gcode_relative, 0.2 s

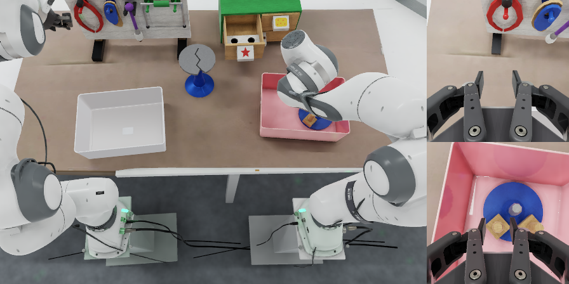R 410 -378 106, 2 -44 -90, -100 -6 1, 38. L 527 482 343, 49 4 -87, 8 -100 0, 44. Camera -192 -12 1110, 38 1 -92, 0 -100 -1

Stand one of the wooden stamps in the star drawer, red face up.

T1 G91 G1 X0.5 Y0.1 Z-9.9 A0.0 B0.0 C0.0 S37.6
T2 G91 G1 X0.0 Y0.0 Z0.0 A0.0 B0.0 C0.0 S43.5
